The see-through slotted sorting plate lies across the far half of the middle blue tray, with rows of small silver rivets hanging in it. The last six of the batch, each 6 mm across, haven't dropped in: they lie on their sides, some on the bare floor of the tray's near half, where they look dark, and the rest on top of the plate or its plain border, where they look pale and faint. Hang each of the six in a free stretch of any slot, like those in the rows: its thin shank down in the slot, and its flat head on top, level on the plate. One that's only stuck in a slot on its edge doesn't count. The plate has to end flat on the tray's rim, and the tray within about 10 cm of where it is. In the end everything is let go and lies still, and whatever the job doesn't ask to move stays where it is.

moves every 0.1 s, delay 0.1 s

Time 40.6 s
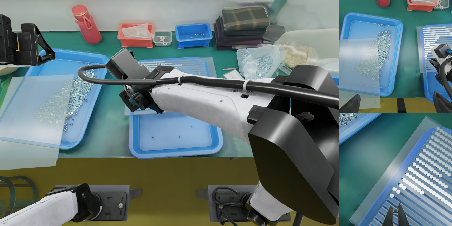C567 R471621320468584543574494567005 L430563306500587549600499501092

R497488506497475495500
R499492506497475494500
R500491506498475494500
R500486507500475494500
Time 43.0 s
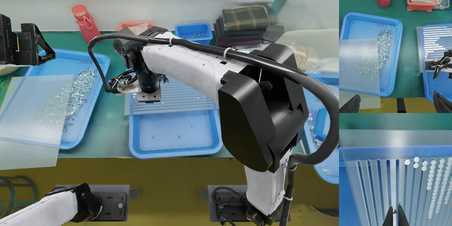C567 R482626319491599511493488599005 L430563306500587549600499501092

R501498504
R501498504
R501498503
R501498501
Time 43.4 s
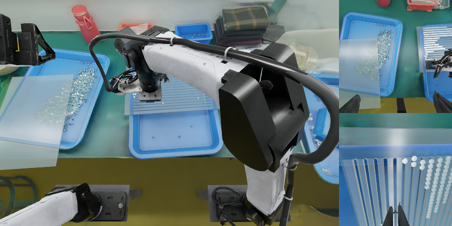C567 R483626320490599512493488599005 L430563306500587549600499501092

R500497500
R499497500
R499496500
R499496500
R499496500
R499496500
R499496500
R499496500
R499496500
R499497500
R499497500
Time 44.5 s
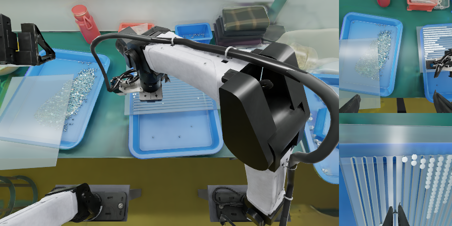C567 R483626320490599512493488599005 L430563306500587549600499501092

R499498500
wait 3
R500501500
R500503501
R500505500
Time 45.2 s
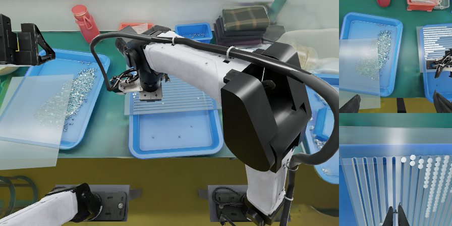C567 R483626320489599512493487599005 L430563306500587549600499501092

R501506499
R502507499
R502508499
R502506499
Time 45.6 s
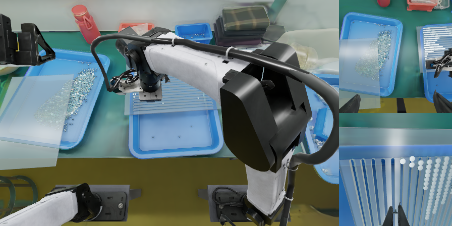C567 R483626320489599513493486599005 L430563306500587549600499501092

R502505498
R501504499
R501504499
R501504499
R501504499
R501504499
R501503499
R500503500
R500502500
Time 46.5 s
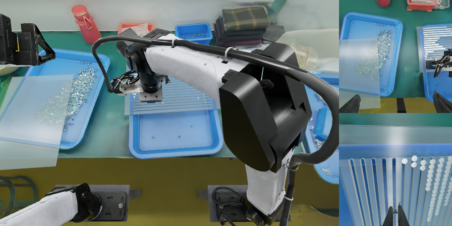C567 R483627320489599512493487599005 L430563306500587549600499501092

R500502500
R500502500
R500502500
R500502500
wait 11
R500501500
R500502500
hold
hold
hold
hold
hold
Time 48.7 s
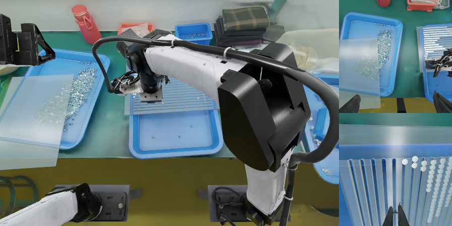C567 R483628320489599512493487599005 L430563306500587549600499501092

hold
hold
R501502499
R501502499
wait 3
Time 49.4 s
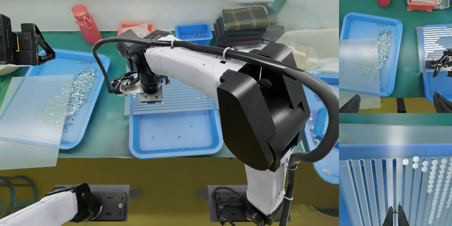C567 R483628320490599512493487599005 L430563306500587549600499501092

hold
R500500500500500499514
R500500500500500499510
R500500499499500499505
R500500498
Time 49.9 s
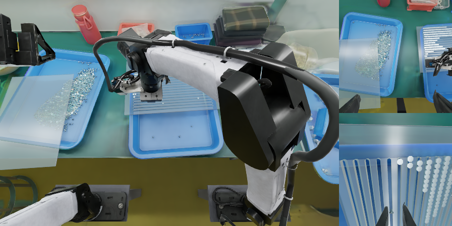C567 R483628321489598514493486599015 L430563306500587549600499501092

hold
hold
R500486497502500501500
R500472496504500503500
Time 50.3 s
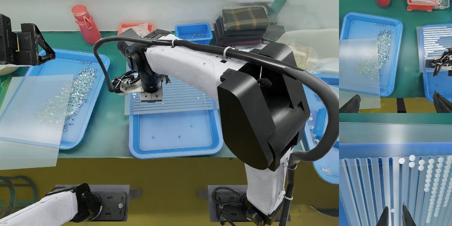C567 R483628321490599513493486599015 L430563306500587549600499501092

R506469489503494503500
R509467485503488503500
R512469480503481503500
R515475476502477502500
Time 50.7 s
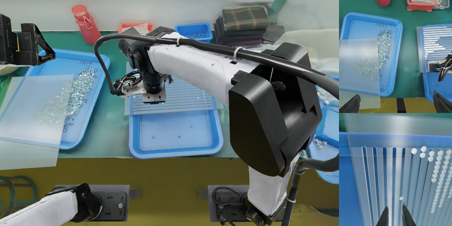C567 R486625317490599510487488599015 L430563306500587549600499501092

R518481472502474501500
R519483470502473501500
R520485468502472501500
R520487467502472501500
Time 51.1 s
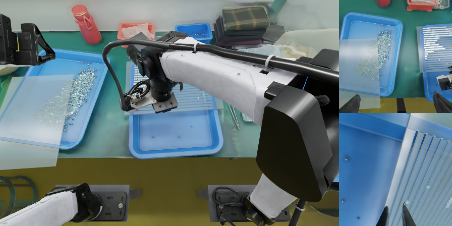C567 R494622306491599505461492592015 L430563306500587549600499501092

R520491468502472500500
R520494469502473500500
R518498470502472500500
R516500472502472500500
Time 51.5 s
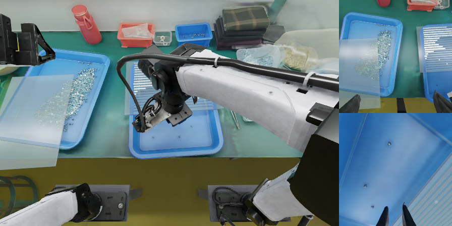C567 R502624296494600500439496579015 L430563306500587549600499501092

R511502476503471500500
R509505480503472500500
R505508486503474500500
R503508492503477500500
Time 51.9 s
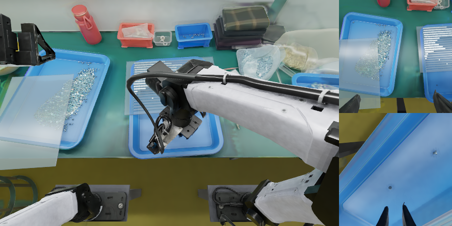C567 R507628288498600495421501561015 L430563306500587549600499501092

R500504497504483501500
R500505499503488501500
R500506500503492500500
R500508499502495500500
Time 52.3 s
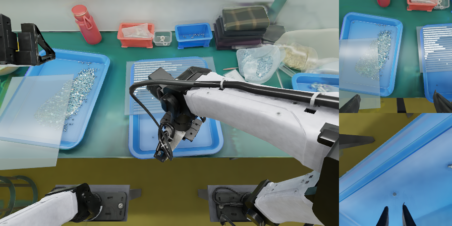C567 R507630287498600495414501550015 L430563306500587549600499501092

R500509499502496499500
R501509499502497499500
R501509499502497499500
R501508499502497499500
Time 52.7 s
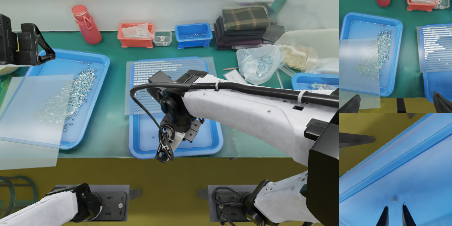C567 R507633287499600494413502549015 L430563306500587549600499501092

R501505499502497499500
R500502500502497500500
R500501500503498500500
R500501500503498500500
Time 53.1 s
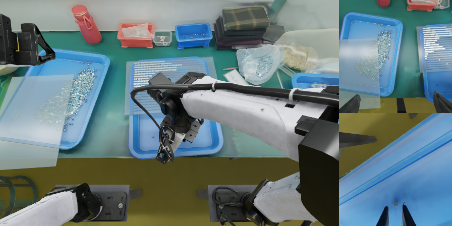C567 R507634287500600494412503548015 L430563306500587549600499501092

R499503499503498500500
R499504497503498500500
R500505498
R500505499
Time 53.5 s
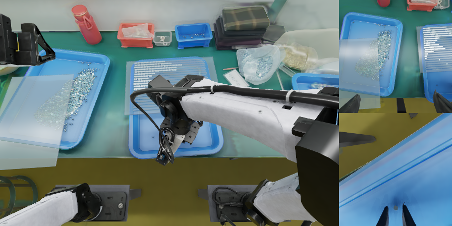C567 R507636286500600494412502547015 L430563306500587549600499501092

R500505500
R501506500
R501504500
R501502500
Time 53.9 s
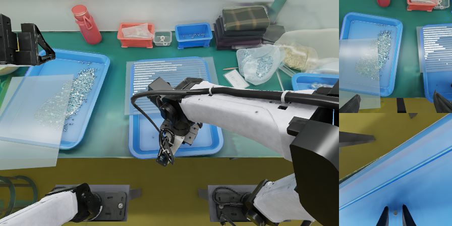C567 R507637286499600495412502547015 L430563306500587549600499501092

R501502500
R501502500
R501502500
R501502500
R501502500
R501502499
R501502499501500500495
R501502499501500500495
R501502499501500500495
R502502499501500499495
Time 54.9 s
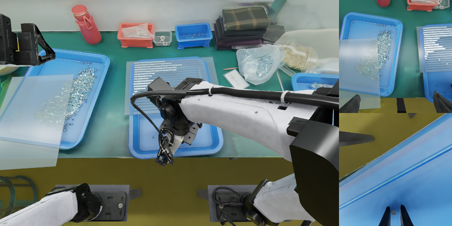C567 R506637286498600496411501547008 L430563306500587549600499501092

R503502498500500499495
R504502497500500499495
R504502497
R504502497
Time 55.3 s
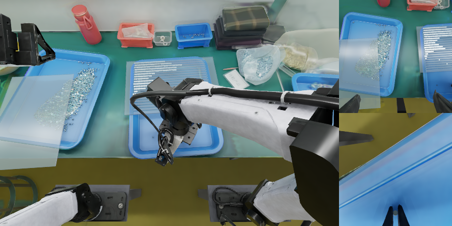C567 R506637287498600496411500546004 L430563306500587549600499501092

R499487503502500501507
R495471509504500503500
R493468515501505505500
R489465522499509508500
R489468525495514512500
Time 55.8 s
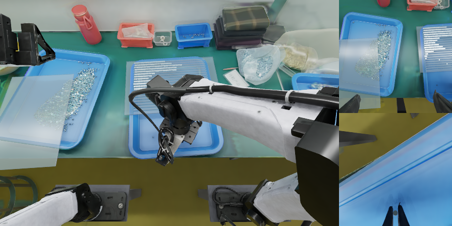C567 R507634287500600494412503547004 L430563306500587549600499501092

R491473523491518513500
R490477522488520515500
R488478521488520516500
R487478523488521517500
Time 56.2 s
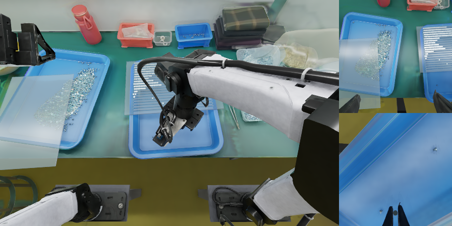C567 R507627294488598484423501564005 L430563306500587549600499501092

R487477524489521518500
R488478525489521519500
R489478525490521519500
R488480525490521520500
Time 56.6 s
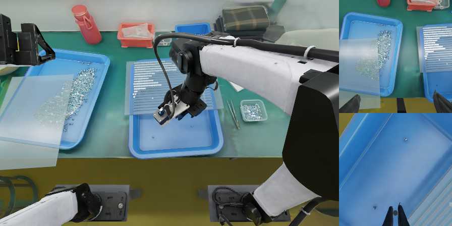C567 R506625301471593477438500578005 L430563306500587549600499501092

R488480525491521520500
R489482524491521520500
R490483525492521521500
R491485522493521521500
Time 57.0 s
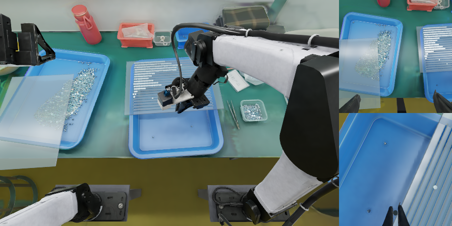C567 R506623307452585476456500590005 L430563306500587549600499501092

R492488517492521521500
R493488511491521521500
R494484511493521522500
R495479511495520521500
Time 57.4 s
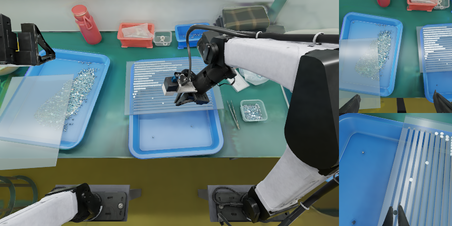C567 R505625313434573485475497597005 L430563306500587549600499501092

R496475508497518521500
R496478505497513516500
R496485502495508511500
R497491502495505507500
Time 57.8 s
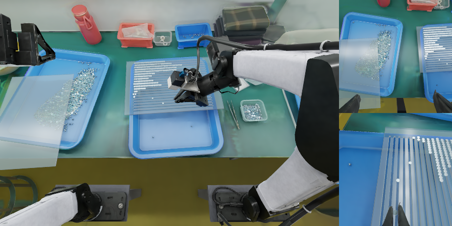C567 R504624315423564494490498599005 L430563306500587549600499501092

R498493503497503506500
R499497502497503505500
R500501502497502505500
R500503502497502504500
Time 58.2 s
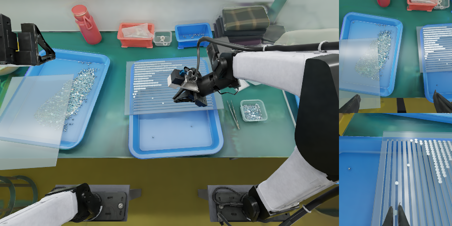C567 R503624315422562494491498600005 L430563306500587549600499501092

R501502503497502504500
R500498503498502504500
R500495503498502504500
R500494502499502504500
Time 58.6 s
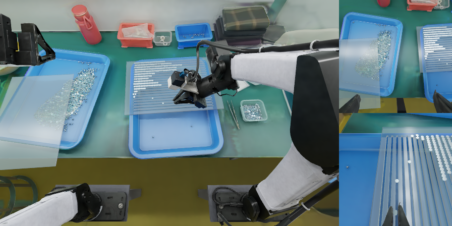C567 R503627315422562493491500600005 L430563306500587549600499501092

R500494502499502504500
R500494502499502504500
R500493502499502504500
R500494502499501503500
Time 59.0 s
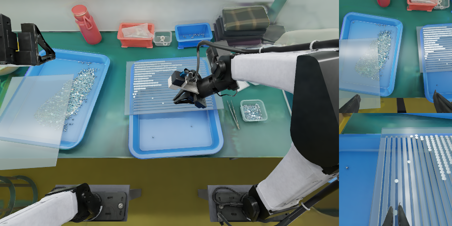C567 R503627315421561494492501600005 L430563306500587549600499501092

R500495501
R500496501
R500497501
R500498501
